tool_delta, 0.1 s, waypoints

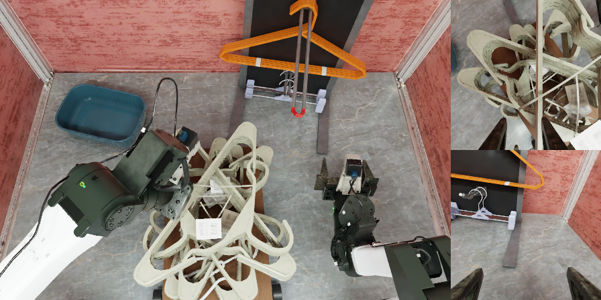R 301 794 360, 15 16 98, 98 -13 -13, 92. L -87 631 240, 26 87 41, 86 -1 -52, 38. Camera 913, 1 89 45, 100 -1 0

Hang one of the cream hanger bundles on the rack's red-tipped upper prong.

L495517499498494502499
